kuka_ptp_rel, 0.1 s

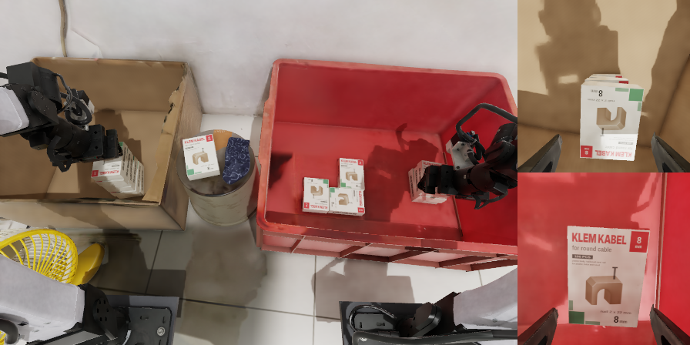R joints -31 117 54 -14 -6 -24, 316 -432 95, 25 -3 -97, -12 -99 0, 84. L joints 19 104 59 -32 3 8, 342 373 178, 25 4 -97, 19 -98 1, 83. Camera 46 6 730, 43 1 -90, 3 -100 0

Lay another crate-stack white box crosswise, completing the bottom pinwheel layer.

R: PTP_REL {A1 0.06, A2 0.48, A3 -0.17, A4 0.69, A5 0.10, A6 0.51}
R: GRIP(84.1)
L: GRIP(83.8)
